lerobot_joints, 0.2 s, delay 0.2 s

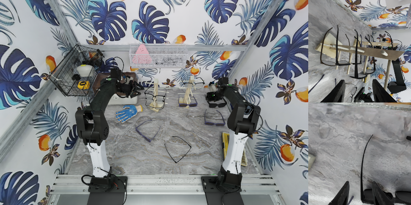R joints -11 136 118 -46 -8 -15, 563 -386 73, 45 5 -89, 10 -99 -1, 39. L joints -3 119 111 -47 52 -35, 495 145 233, 31 -80 -51, 8 -51 86, 47. Camera -53 61 794, 62 0 -78, 0 -100 0
{"right_j1.pos": -10.5, "right_j2.pos": 135.6, "right_j3.pos": 118.0, "right_j4.pos": -45.6, "right_j5.pos": -7.7, "right_j6.pos": -14.5, "right_grip.pos": 43, "left_j1.pos": -2.8, "left_j2.pos": 119.1, "left_j3.pos": 111.2, "left_j4.pos": -47.2, "left_j5.pos": 52.1, "left_j6.pos": -35.2, "left_grip.pos": 51}

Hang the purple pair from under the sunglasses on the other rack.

{"right_j1.pos": -15.3, "right_j2.pos": 118.9, "right_j3.pos": 96.3, "right_j4.pos": -36.7, "right_j5.pos": -8.4, "right_j6.pos": -15.1, "right_grip.pos": 38, "left_j1.pos": -2.8, "left_j2.pos": 119.1, "left_j3.pos": 111.2, "left_j4.pos": -47.2, "left_j5.pos": 52.1, "left_j6.pos": -35.2, "left_grip.pos": 51}
